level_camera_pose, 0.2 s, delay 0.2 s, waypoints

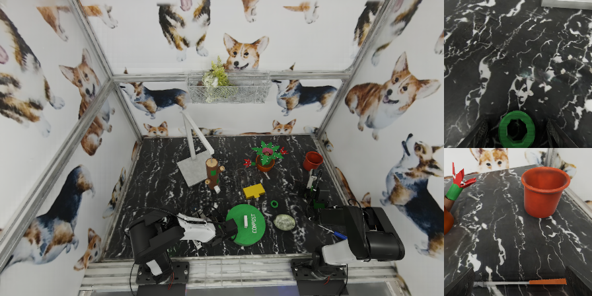R 410 825 491, 17 46 87, 98 3 -21, 95. L -110 879 321, -39 71 59, 83 -1 55, 64. Camera 893, -1 75 66, 100 1 0
R602706373517546587598503479095 L473720330461571559583499555064

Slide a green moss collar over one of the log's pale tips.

L472720330461570559583500555057
